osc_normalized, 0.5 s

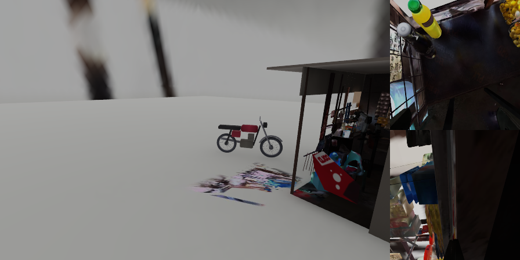R 398 -528 -8, 93 36 -1, -2 2 -100, 2. L 274 171 300, 46 1 -89, -3 -100 -2, 92. Camera -2435 4673 1053, 92 -32 -22, -33 -95 0

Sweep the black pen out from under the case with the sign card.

[0.028, -0.096, -0.011, 0.002, 0.002, -0.150, 1.00, 0.000, 0.000, 0.000, 0.000, 0.000, 0.000, -1.00]
